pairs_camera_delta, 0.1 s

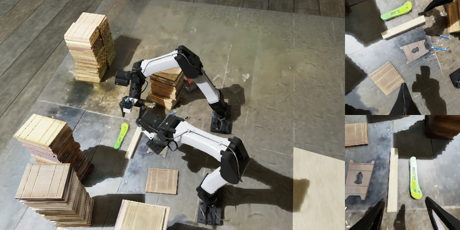R -200 6 1384, -17 95 25, -97 -21 12, 79. L -63 123 1179, -19 31 93, 65 -68 35, 0. Camera 1193, 0 -62 -79

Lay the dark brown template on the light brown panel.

R: position x=+54 y=+28 z=-36 rotation rx=+1.5 ry=+0.2 rz=+2.5 grip=+13 | L: position x=+49 y=+43 z=-31 rotation rx=-12.5 ry=+1.4 rz=-5.5
